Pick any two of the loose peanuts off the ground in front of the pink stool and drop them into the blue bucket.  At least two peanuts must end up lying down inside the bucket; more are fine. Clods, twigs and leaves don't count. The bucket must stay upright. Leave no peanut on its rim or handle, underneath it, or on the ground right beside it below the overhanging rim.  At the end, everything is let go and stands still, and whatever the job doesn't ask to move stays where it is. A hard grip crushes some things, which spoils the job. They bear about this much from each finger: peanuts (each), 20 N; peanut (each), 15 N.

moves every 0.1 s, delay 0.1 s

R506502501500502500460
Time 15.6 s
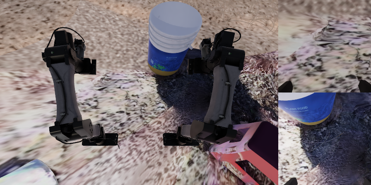C562 R571643358499587549600501500092 L436646359501589545600498500092

R513503503499505500460
R529509508498511500460
R545515512497516499477
R561522516496520499487
R569527519495521499500
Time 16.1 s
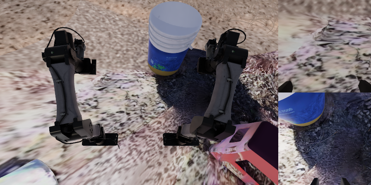C562 R582647361504589545599502486030 L436646359501589545600498500092

R574532520494521499500
R574535520494520498500
R573535520495518498500
R573534519496517497500
R573534519496515497500
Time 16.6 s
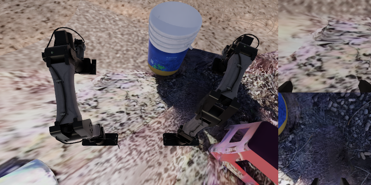C562 R609666367510595531592502462030 L436646359501589545600498500092

R573534520496514497500
R571537519496512497500
R568541517495511498500
R563546514494510499500
R560549513493509500500
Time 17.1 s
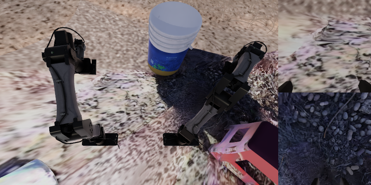C562 R634685375512597521586501449030 L436646359501589545600498500092

R550549509493507500500
R541547506493506501500
R528540501494504501500
R521533500495503500500
R514523498497503500500
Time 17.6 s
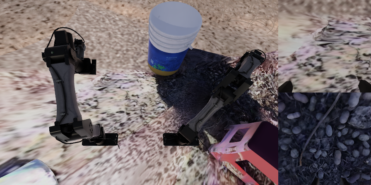C562 R646704378509599513583500444030 L436646359501589545600498500092

R512515498498502499500
R511508499499502498500
R509505498499502498500
R508505497498502498500
R507505496498502499500
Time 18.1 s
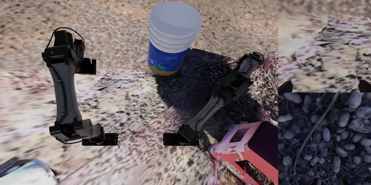C562 R648707379509599513583500444030 L436646359501589545600498500092

R506505495497502499500
R506505495497502499500
R505505496
R504503497
R503500498
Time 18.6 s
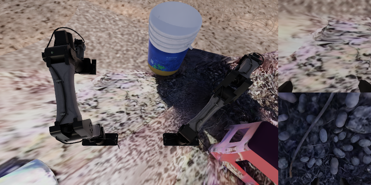C562 R649709378510599510582498443030 L436646359501589545600498500092

R501498499
R500498500
hold
hold
hold
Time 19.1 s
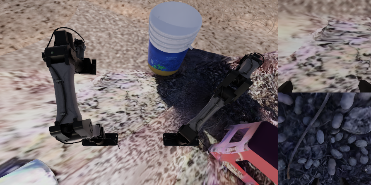C562 R650709378511599510582497442030 L436646359501589545600498500092

R498501499
hold
R502506496499500502500
R505511491497501504500
R503519491496501505500
R499524490495500506500
R493524492495499507500
R492518495496498505500
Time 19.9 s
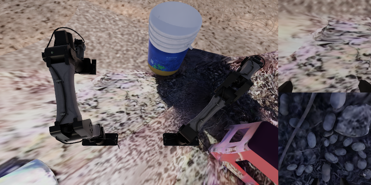C562 R653714376509599508580498441030 L436646359501589545600498500092

R492514496496498505500
R493511496497498504500
R493511496497499504500
R492512496497498504500
R492511496497498504500
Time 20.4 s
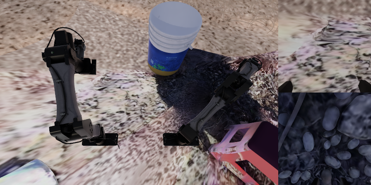C562 R652719376505600505580498441030 L436646359501589545600498500092

R492512496497498504500
R492512496497498504500
R492510496497498504500
R493508496498498504500
R493506497498498503500
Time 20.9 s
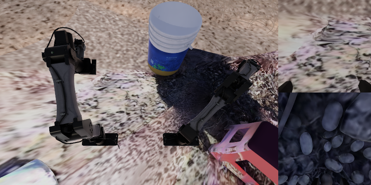C562 R651721375504600503580499441030 L436646359501589545600498500092

R494504497498499503500
R494504497498499503500
R494504497498498503500
R494503498499498502500
R496501499
R496500500
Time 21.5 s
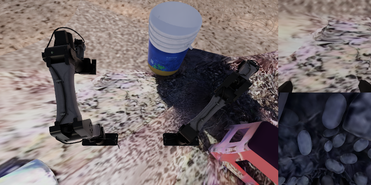C562 R651722375502600502581499441030 L436646359501589545600498500092

R497500500
R497500499
R497500499
R497500499
R498499500
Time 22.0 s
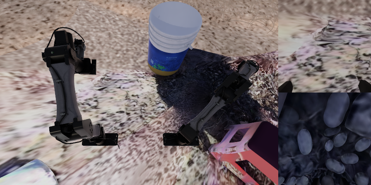C562 R650723374502600502581499442030 L436646359501589545600498500092

hold
hold
hold
R499499499500501500482
R499499500500501501482
R499499500500501501490
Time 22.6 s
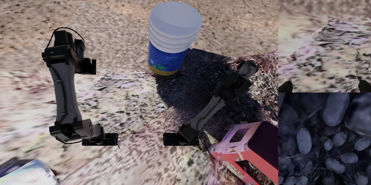C562 R650723374502600502581499442018 L436646359501589545600498500092

R500498500
R500498500
R500498500
R500492500500500500507
R500486500
R500472501501500498500
R500460503503500496500
R501449506507500492500
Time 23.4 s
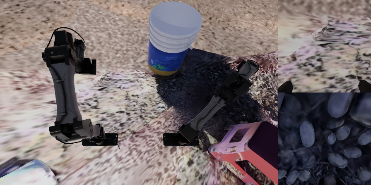C562 R648721373499600499581501442015 L436646359501589545600498500092

R503437509510499489500
R503438510512499487500
R502448510511499488500
R501469510508499491500
R504484512506499493500
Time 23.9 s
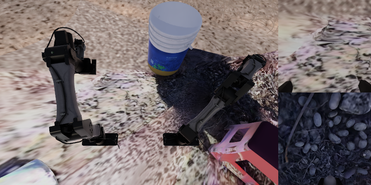C562 R647706372505600506582499442015 L436646359501589545600498500092

R506490512505499494500
R507489512506500494500
R508489512506500494500
R508489512506500494500
R507488511505500494500
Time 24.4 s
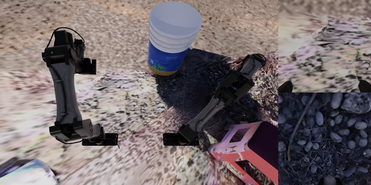C562 R647705372506600506582499443015 L436646359501589545600498500092

R505489509504500495500
R504490506503500496500
R503494503
R502499500
R501502498
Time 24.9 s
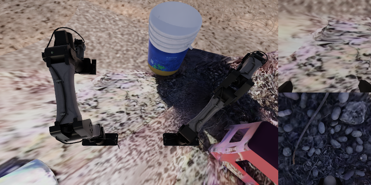C562 R648702376511599512582497443015 L436646359501589545600498500092

R500502498
R500502498
R500501498
R501501498
R501501498
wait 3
R500494499501500499500
R500487499503500498500
R498466500507501494500
R497446502512501489500
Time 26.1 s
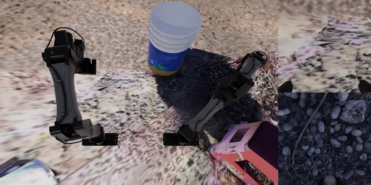C562 R647701374512599511582497443015 L436646359501589545600498500092

R494424505517500484500
R490412508520500481500
R484411512522498481500
R479416515521497482500
R474423516521496484500
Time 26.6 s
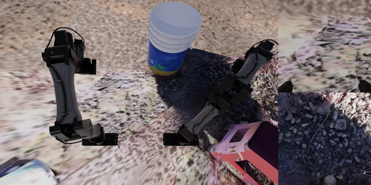C562 R643671374530590531581493442015 L436646359501589545600498500092

R471426518521495485500
R467427519521493486500
R464425521522492486500
R459427524523490487500
R455427526523489487500
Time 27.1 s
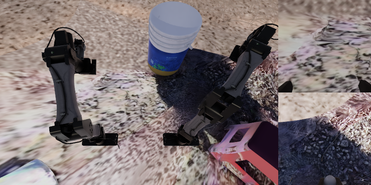C562 R628642378541573554584491447015 L436646359501589545600498500092

R451429529524487489500
R448430531524486490500
R445431534524484492500
R441431537524483493500
R436435540522482495500
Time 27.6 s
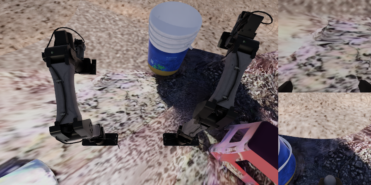C562 R605622387535555576593493463015 L436646359501589545600498500092

R433441541520481497500
R432453546517481499500
R434470553514482501500
R436492562511483502500
R437503565510484503500
